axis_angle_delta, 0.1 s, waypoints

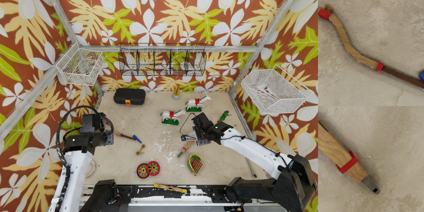R 283 -168 108, 41 -1 -91, 90 19 40, 60. L 234 329 193, 49 6 -87, 10 -100 -2, 33. Camera -50 65 799, 63 0 -78, 0 -100 0

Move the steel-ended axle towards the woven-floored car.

right position: -1.6 1.2 -0.7; rotation: -0.54 0.42 0.73 23.9; gripper: 5.3
left position: 0.1 0.0 0.3; rotation: 0.14 -0.99 0.06 0.8; gripper: 3.2
